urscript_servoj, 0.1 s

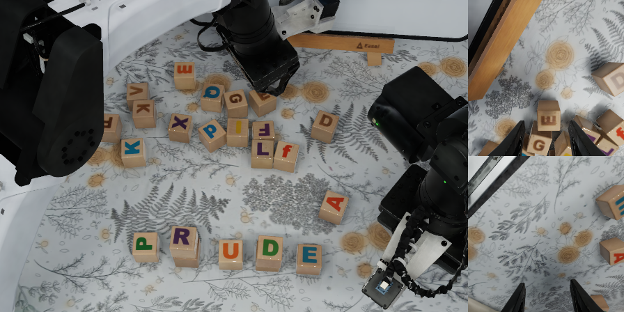R joints 39 75 52 -67 0 -105, 160 -180 86, 0 0 -100, 60 80 0, 48. L joints -36 133 118 -62 5 21, 402 -2 63, 12 -20 -97, -84 -54 1, 47. Camera -99 -1 724, 49 5 -87, 7 -100 -2
servoj([0.6759, 1.3066, 0.9073, -1.1636, 0.0068, -1.8255]) # right
rq_move(126) # right
servoj([-0.6246, 2.3171, 2.0598, -1.0900, 0.0904, 0.3640]) # left
rq_move(127) # left

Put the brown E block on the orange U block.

servoj([-0.6281, 2.3262, 2.0245, -1.0577, 0.0861, 0.3449]) # left
rq_move(126) # left
